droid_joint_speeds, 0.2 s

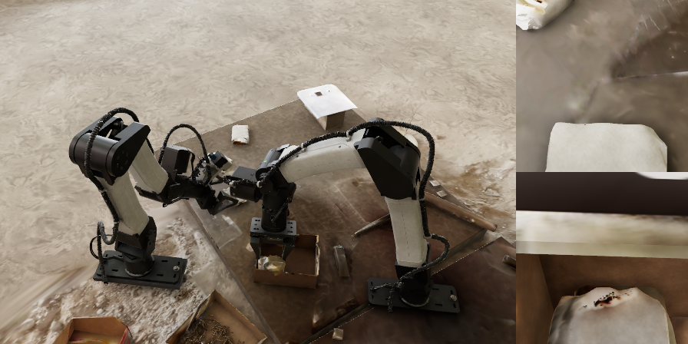R joints 74 109 76 -62 -20 71, 32 8 54, -35 1 -94, 4 -100 -2, 52. L joints -15 84 11 34 35 23, 253 152 37, 47 -72 -50, -83 -55 2, 90. Camera -579 -34 919, 72 9 -69, 12 -99 0

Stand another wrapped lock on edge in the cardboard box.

[-0.01, 0.01, 0.01, 0.00, -0.02, -0.03, 0.68, 0.00, 0.85, -0.11, 1.05, 0.03, -0.13, 0.04]
